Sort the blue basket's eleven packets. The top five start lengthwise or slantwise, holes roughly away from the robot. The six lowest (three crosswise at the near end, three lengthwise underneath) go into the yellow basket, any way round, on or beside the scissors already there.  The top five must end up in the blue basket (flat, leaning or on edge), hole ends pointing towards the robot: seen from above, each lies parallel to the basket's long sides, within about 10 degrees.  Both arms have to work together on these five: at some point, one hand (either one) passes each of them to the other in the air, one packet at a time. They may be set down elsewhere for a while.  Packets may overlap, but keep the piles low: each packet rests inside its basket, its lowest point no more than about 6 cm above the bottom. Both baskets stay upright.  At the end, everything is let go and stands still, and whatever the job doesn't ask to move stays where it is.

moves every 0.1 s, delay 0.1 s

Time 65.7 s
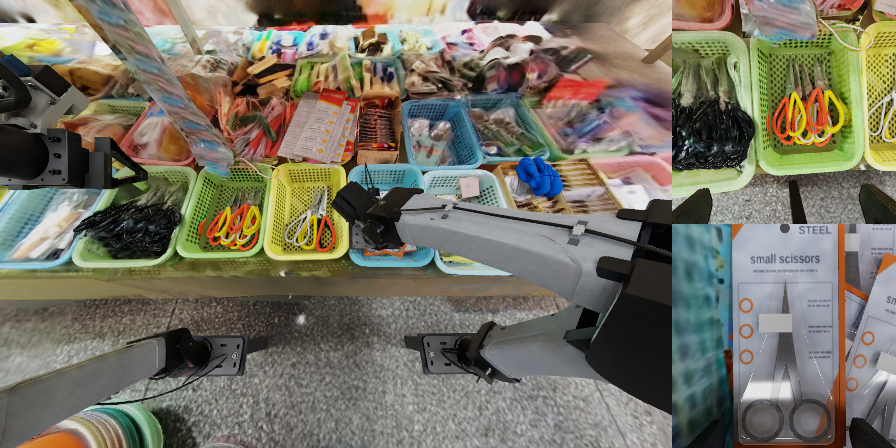C562 R524628304511594531599490496073 L409564305501588547600499500092

R500500500500500500488
R500500500500500500488
R500500500500500500488
R500500500500500500488
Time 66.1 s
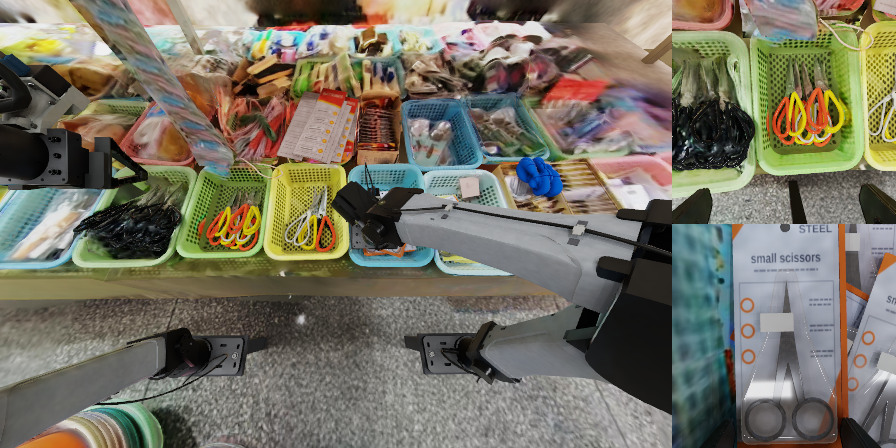C562 R524628304511594531599490496064 L409564305501588547600499500092

R500500500500500500494
R500500500500500500494
R501493500502500501494
R503487500504500503504
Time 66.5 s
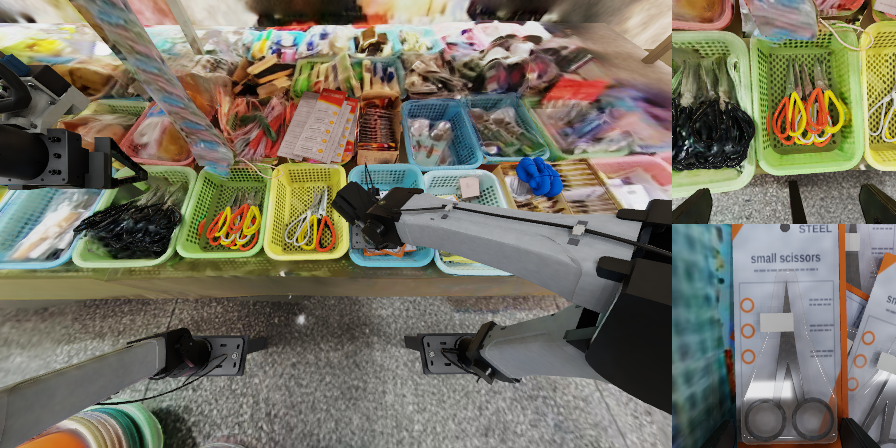C562 R524628304511594531599490496064 L409564305501588547600499500092

R504479500506500504500
R505472500507500505500
R504466502509500507500
R506465502510500506500
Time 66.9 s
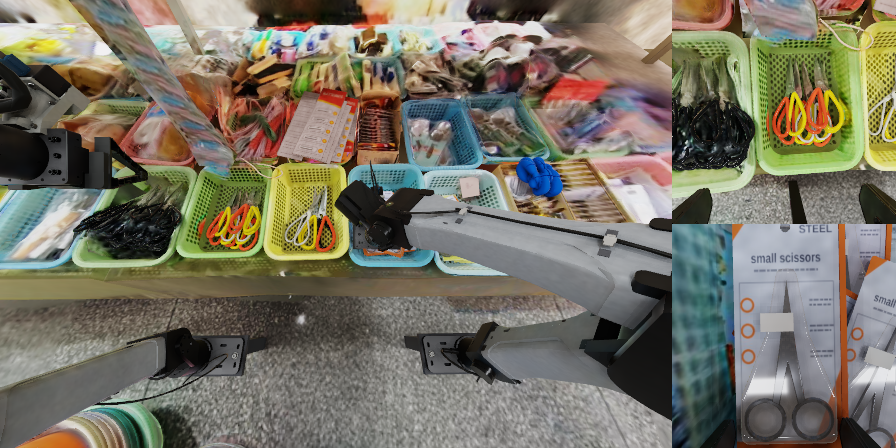C562 R525623304507593535600494496064 L409564305501588547600499500092

R506474501508500504500
R505483502505500502500
R505490502504500500500
R505492502503500500500
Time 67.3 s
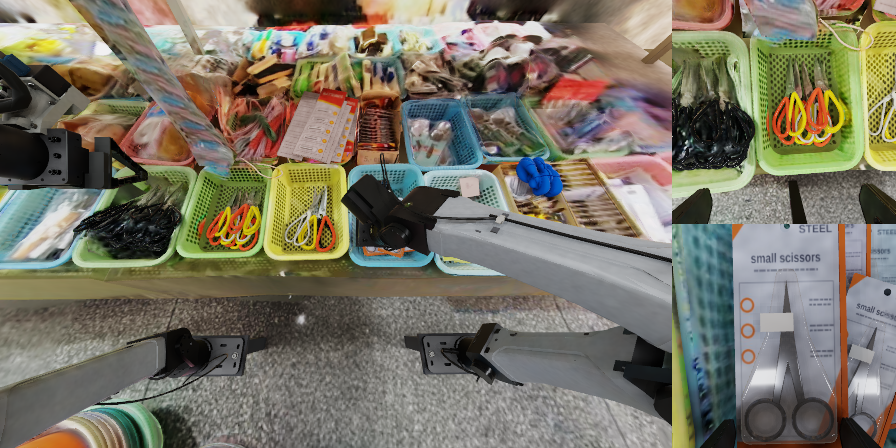C562 R525618304503592539600498496064 L409564305501588547600499500092

R505492502503500500500
R504491502503500500500
R504492503503500500500
R504494502
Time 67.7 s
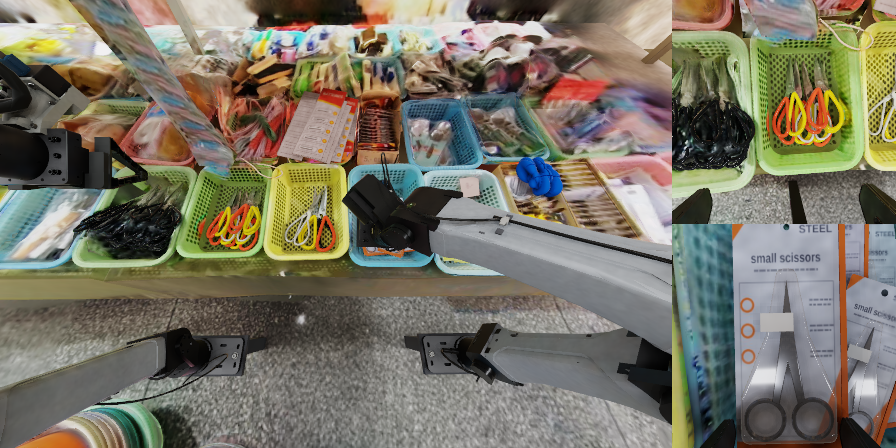C562 R525617304503592540600498497064 L409564305501588547600499500092

R503497501
hold
hold
hold
